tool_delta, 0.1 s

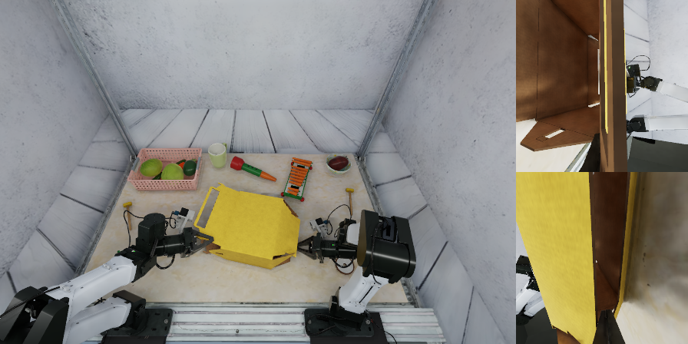R 141 812 368, -93 32 21, 31 95 -8, 0. L -152 736 356, 89 34 30, 38 -92 -9, 2. Camera 875, 0 75 66, 100 -1 0

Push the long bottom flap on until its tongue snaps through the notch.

R501460481508500500500 L504499500501502500498
